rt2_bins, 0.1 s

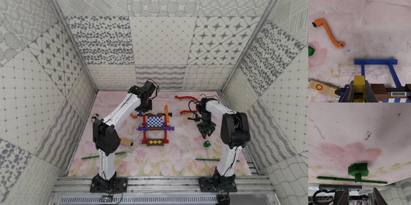R 267 -295 68, -41 -17 -90, 37 -93 1, 37. L 393 118 195, 34 1 -94, 3 -100 0, 16. Camera -118 57 881, 64 -1 -77, 0 -100 0

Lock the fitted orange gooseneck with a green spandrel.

0 128 128 128 128 128 128 150 128 128 128 128 128 128 255
